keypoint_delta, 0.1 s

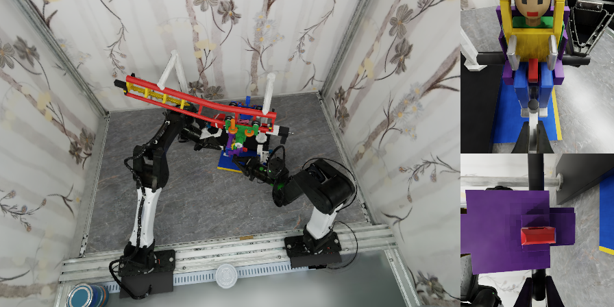R 9 834 458, -83 11 55, 10 99 -4, 13. L -67 851 533, 82 53 -22, -27 0 -96, 8. Camera 961, -2 86 51, 100 2 0

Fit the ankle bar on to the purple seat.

R500500500501514499498487500 L505500499501500507497500492
